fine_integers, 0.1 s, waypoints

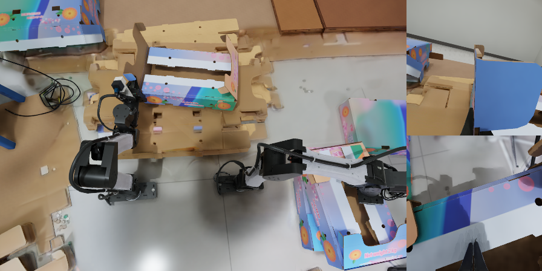R -101 -633 218, -15 -53 -83, -97 25 2, 0. L 406 178 244, 98 -11 15, -14 -96 25, 3. Camera -151 -29 1017, 36 -6 -93, -8 -100 3
-10094,-63326,21770,16140,-20770,4625,0,40563,17775,24448,18851,1334,21570,303

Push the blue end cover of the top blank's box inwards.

-10357,-63740,20934,16306,-20687,4827,0,40553,17796,24528,18918,1465,21592,0
